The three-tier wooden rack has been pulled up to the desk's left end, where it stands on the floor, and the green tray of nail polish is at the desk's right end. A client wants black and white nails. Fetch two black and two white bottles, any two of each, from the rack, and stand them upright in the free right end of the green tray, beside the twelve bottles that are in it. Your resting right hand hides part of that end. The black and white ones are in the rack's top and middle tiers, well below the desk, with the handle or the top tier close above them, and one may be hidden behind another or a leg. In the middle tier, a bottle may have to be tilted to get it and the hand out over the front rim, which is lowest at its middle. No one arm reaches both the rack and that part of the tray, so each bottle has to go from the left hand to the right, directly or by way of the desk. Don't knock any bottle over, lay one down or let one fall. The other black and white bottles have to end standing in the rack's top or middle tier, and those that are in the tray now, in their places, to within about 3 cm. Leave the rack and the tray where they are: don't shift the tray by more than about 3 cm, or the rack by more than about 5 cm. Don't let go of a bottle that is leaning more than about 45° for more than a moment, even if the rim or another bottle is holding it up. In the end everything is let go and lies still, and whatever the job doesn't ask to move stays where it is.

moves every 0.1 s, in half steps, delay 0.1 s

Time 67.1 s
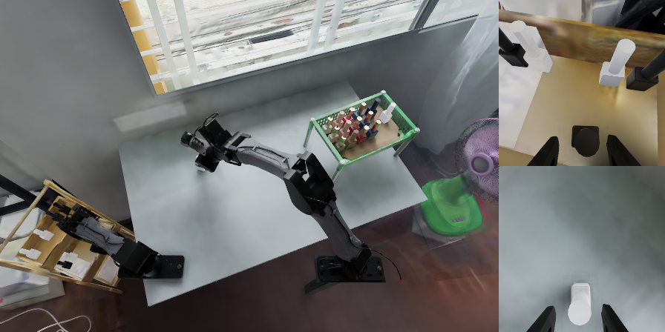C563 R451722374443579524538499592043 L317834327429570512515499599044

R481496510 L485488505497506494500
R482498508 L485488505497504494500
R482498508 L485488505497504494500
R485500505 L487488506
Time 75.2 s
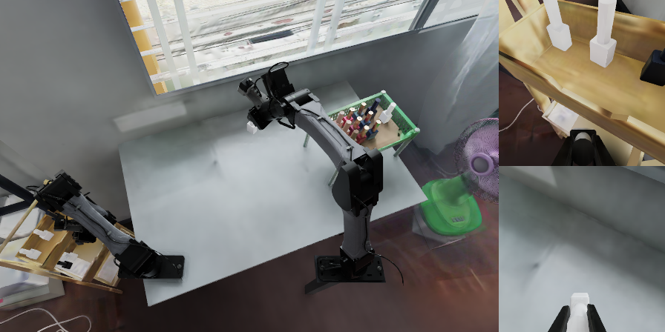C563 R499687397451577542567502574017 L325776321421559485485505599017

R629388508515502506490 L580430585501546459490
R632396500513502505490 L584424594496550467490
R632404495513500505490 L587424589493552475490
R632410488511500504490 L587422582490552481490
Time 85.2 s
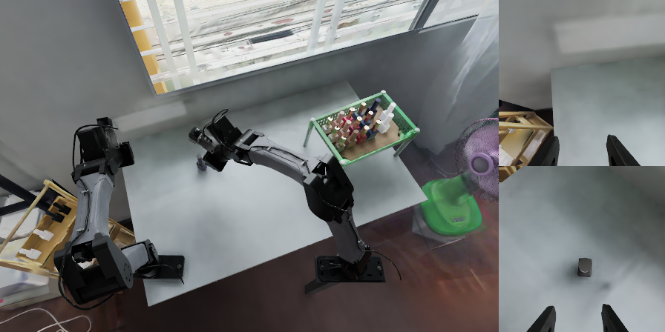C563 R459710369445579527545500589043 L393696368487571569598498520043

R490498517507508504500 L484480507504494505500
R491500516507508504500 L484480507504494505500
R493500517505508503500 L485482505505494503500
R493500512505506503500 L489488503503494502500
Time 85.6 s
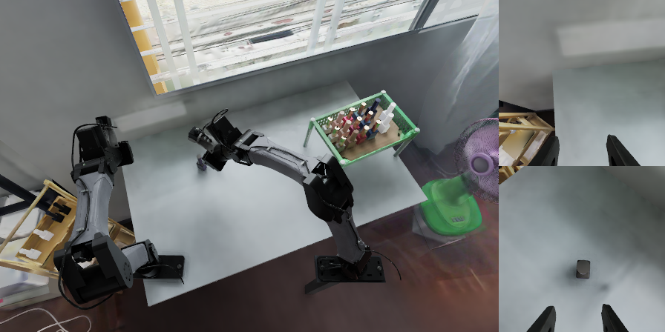C563 R459710370445578529546500589043 L393695369486570570598499521043

R497502510 L493494500
R499500506 L496494502
L499496502
L501496503
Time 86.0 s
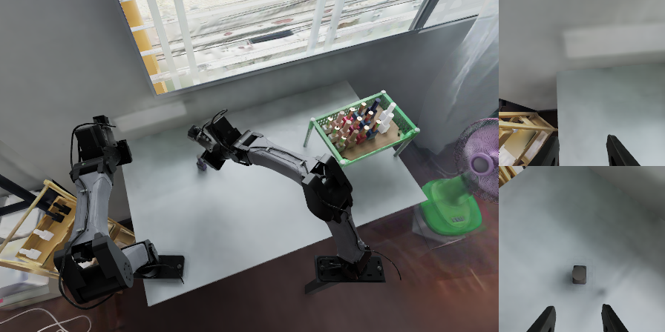C563 R458710371444577532548499588043 L391694369484570570597499524043

R502504497
hold
hold
hold
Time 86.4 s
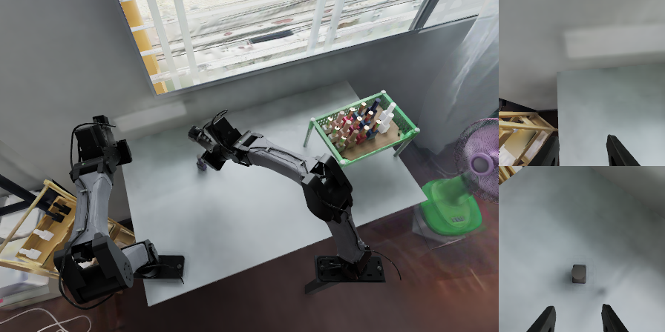C563 R458711371445577531548499588043 L391694369483570570597499524043

hold
hold
R500496500
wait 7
R494506503
R485516505
R469534514
R455550522
R450550527
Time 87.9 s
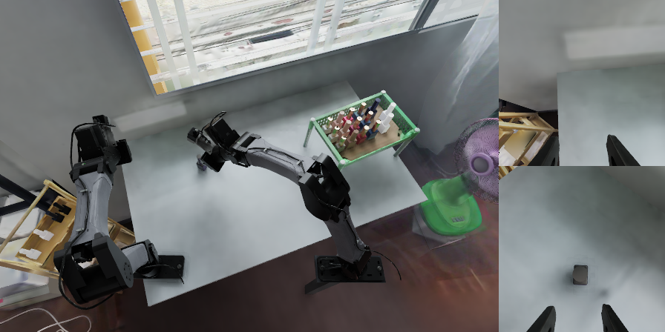C563 R457714372445578530547499588043 L391694369483569570597499524043

R452540528
R461516524503502506500
R466502522505502507500
R477490517505502507500
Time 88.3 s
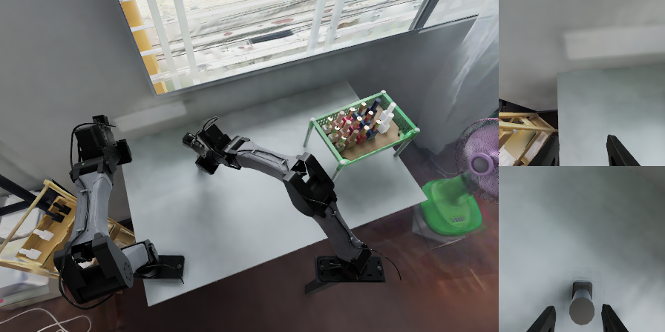C563 R452724374447579529547499588043 L391694369483569570597499524043

R480488514503502506500
R484490512503502506500
R487490511
R489494507
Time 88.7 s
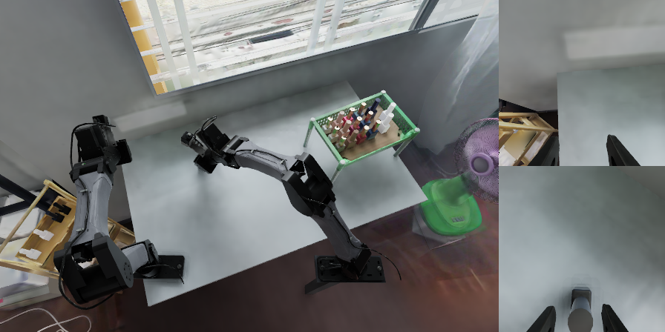C563 R450723375446578530547499588043 L391694369483569570597499524043

R489496507
R492496507
R493496505
R496496502
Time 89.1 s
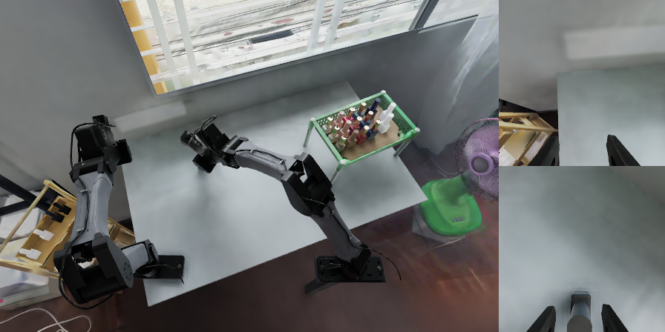C563 R449723375445577531548499588043 L391694369483569570597499524043

R496496502
hold
hold
hold
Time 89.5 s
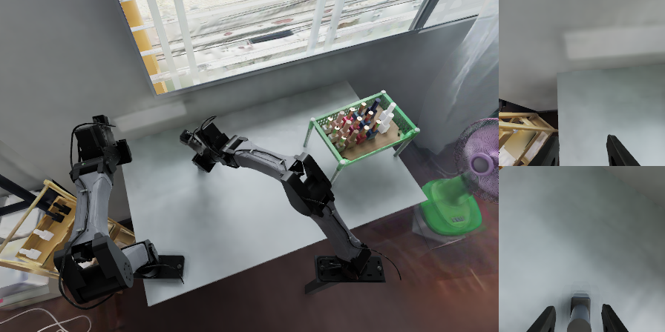C563 R449722376444577531548499588043 L391694369483569570597499524043

hold
R503500499498500499466
R501500498498500499466
R501500498498500499482
R503502499498500499493
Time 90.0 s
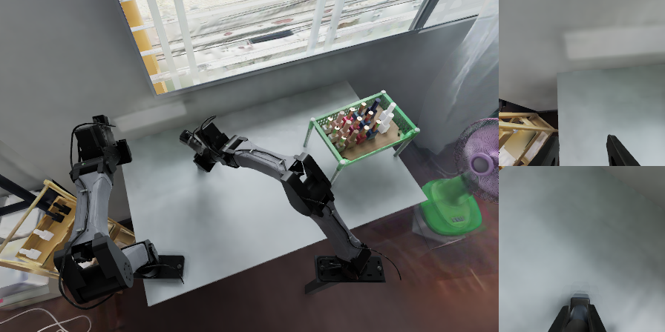C563 R448722376444577532548499588017 L391694369483569570597499524043

R503500499499500497493
R504500498499500497493
R505492499
R508482498
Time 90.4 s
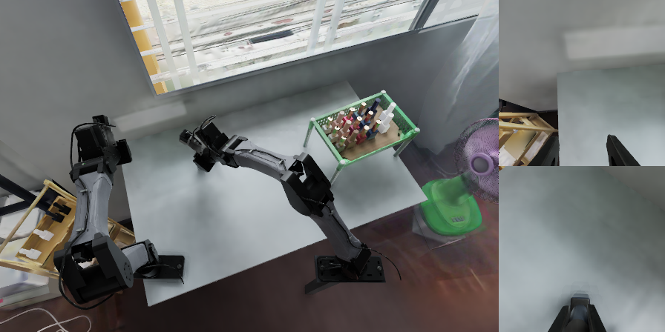C563 R448722376444577532548499588017 L391694369483569570597499524043

R518458501500502500490
R529438505502504501490
R547422511502508504490
R562400513503512506490
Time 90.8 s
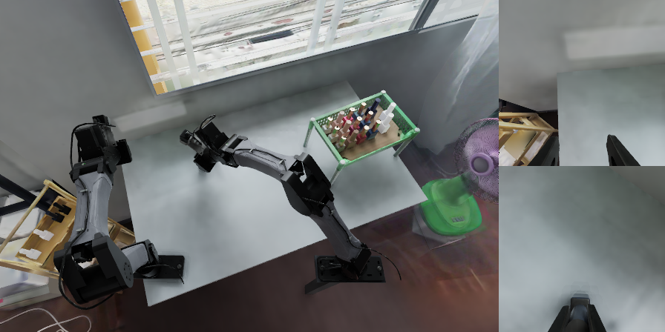C563 R449722376445578530548499588017 L391694369483569570597499524043

R566396517505514507490
R563404515507512508490
R543432509506508506490
R531462499
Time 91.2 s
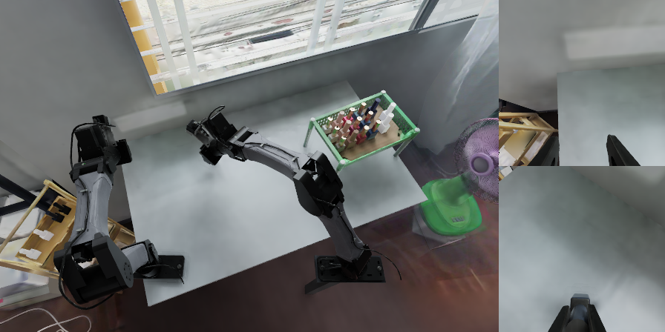C563 R455713378446577534552499585017 L391694369483569570597499524043

R521474496
R519474495
R518472497
R518472497
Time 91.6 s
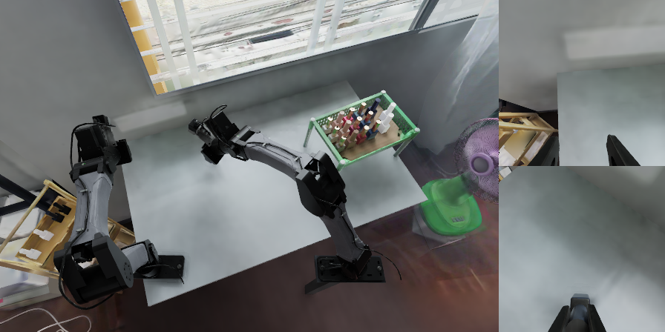C563 R457712378446577535553499585017 L391694369483569570597499524043

R514470499
R511468502
R507476504
R503494502
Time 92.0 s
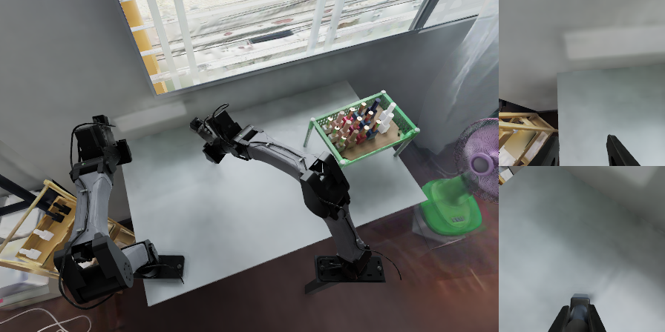C563 R459708378445576536554499584017 L391694369483569570597499524043

R502508501
R500514500
R500512500
R498512499
R498512499
R498510499
R498510499
R498510499
R498510499
R500510500
R497508501
R497508501
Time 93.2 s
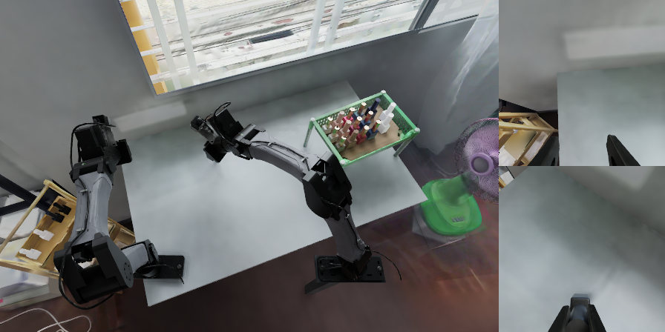C563 R459707378445575536554499584017 L391694369483569570597499524044

R497506501
R497506501
R497506501
R507498504
R516488509500502500490
R544470523500508500490
R571452536499512497490
R605424546499516497490
R624394548502516501490
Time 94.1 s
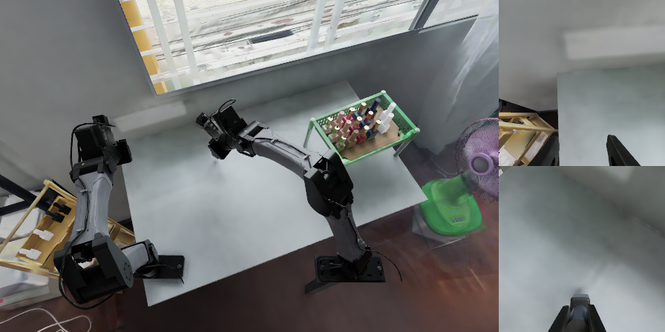C563 R466708382449578537558499581017 L391694369483569570597499524044

R636358541507514504490
R636338532509510508490
R633340517509506508490
R633352510509504508490
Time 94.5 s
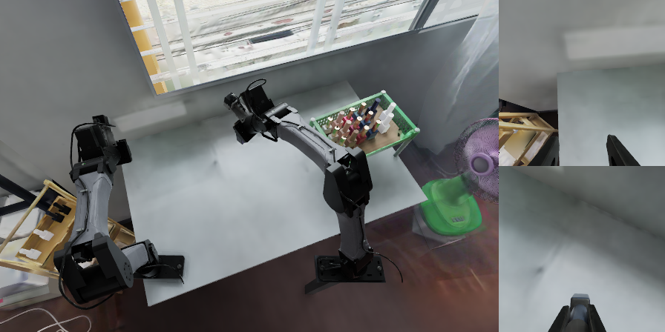C563 R486699392456579542568499573017 L391694369483569570597499524044

R635366497508502507490
R639372490506500506490
R639376483506498506490
R640378477508498507490
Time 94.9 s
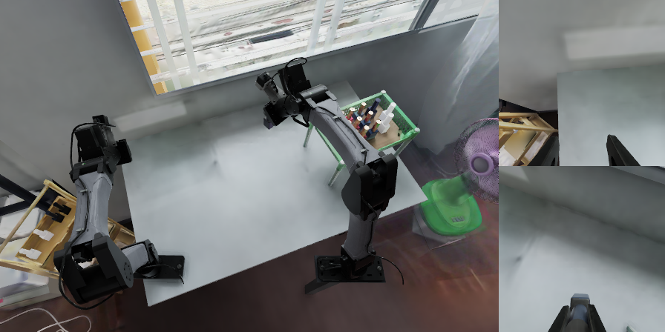C563 R513683398460578547576499565017 L391694369483569570597499524044

R642388466509496505490
R643396460507496504490
R642408454507494504490
R641418452507494504490
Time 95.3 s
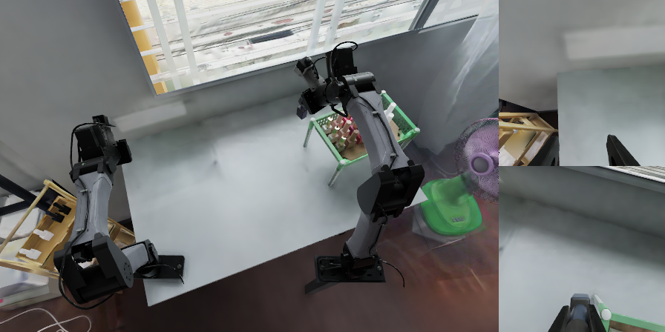C563 R540672399464578551581500559017 L391694369483569570597499524044

R637430443505492503490
R633436438507492504490
R629440431509492505490
R625448427509492505490
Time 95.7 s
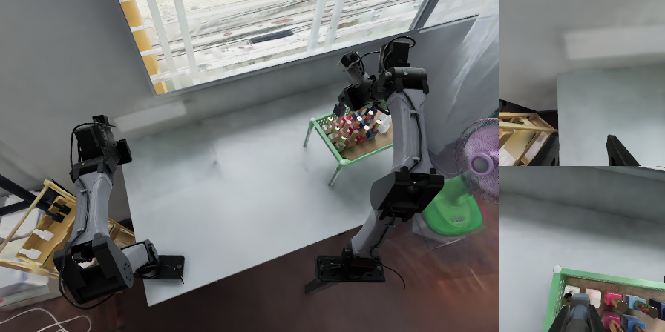C563 R565667397467579552585500553017 L391694369483569570597499524044

R619448418511492504490
R613450415513492505490
R609458415515492506490
R606462416518494508490
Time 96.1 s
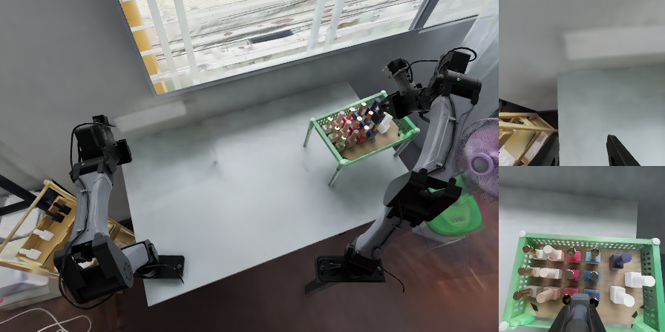C563 R593666389471579554589501546017 L391694369483569570597499524044

R590486443516494509490
R576510472512494507490
R546540517506490506490
R523560548502490504490
